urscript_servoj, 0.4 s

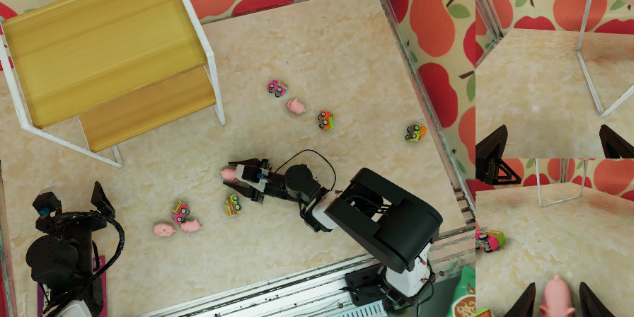R joints 31 126 33 77 -26 -8, 335 -15 29, 51 82 -25, 85 -52 1, 47. L joints 6 92 21 46 3 1, 380 335 76, 91 5 -42, 5 -100 1, 94. Camera 235 -2 769, 18 -5 -98, -27 -96 0
servoj([0.5365, 2.2057, 0.5820, 1.3442, -0.4624, -0.1423]) # right
rq_move(127) # right
servoj([0.0994, 1.6055, 0.3640, 0.8002, 0.0545, 0.0088]) # left
rq_move(0) # left

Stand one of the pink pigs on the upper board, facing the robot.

servoj([0.5363, 2.2031, 0.5848, 1.3288, -0.4603, -0.1384]) # right
rq_move(129) # right
